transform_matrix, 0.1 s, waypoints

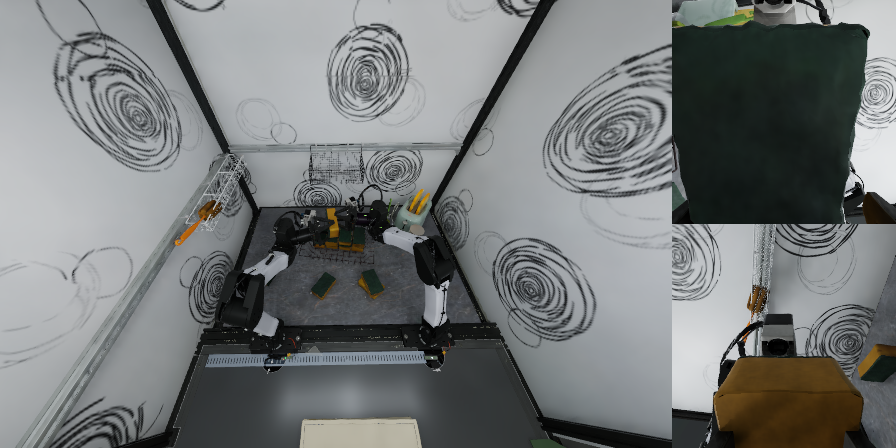R 408 61 282, 4 100 4, 12 4 -99, 52. L 349 78 283, 29 -96 1, -15 -4 99, 91. Camera -129 65 889, 64 -1 -77, -2 -100 0
right matrix: 0.991 0.125 0.041 0.408 -0.047 0.038 0.998 0.061 0.123 -0.991 0.044 0.282; gripper: 0.052
left matrix: 0.946 -0.146 0.291 0.349 0.288 -0.038 -0.957 0.078 0.151 0.989 0.006 0.283; gripper: 0.091

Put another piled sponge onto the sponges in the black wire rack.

right matrix: 0.991 0.124 0.042 0.408 -0.047 0.038 0.998 0.061 0.123 -0.992 0.044 0.283; gripper: 0.018
left matrix: 0.941 -0.125 0.316 0.358 0.312 -0.046 -0.949 0.076 0.133 0.991 -0.004 0.279; gripper: 0.088
